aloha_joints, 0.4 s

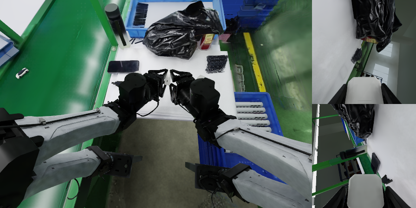R joints 35 83 26 39 1 101, 334 -4 128, 80 52 -30, -36 0 -93, 63. L joints -30 83 25 40 1 -101, 343 25 124, 81 -50 -31, 35 0 94, 53. Camera 58 2 549, 37 10 -93, 12 -99 -6
[-0.528, 1.441, 0.429, 0.701, 0.023, -1.758, 0.56, 0.603, 1.440, 0.451, 0.683, 0.019, 1.763, 0.67]

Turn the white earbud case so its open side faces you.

[-0.528, 1.441, 0.429, 0.701, 0.023, -1.758, 0.49, 0.604, 1.440, 0.451, 0.683, 0.020, 1.763, 0.44]
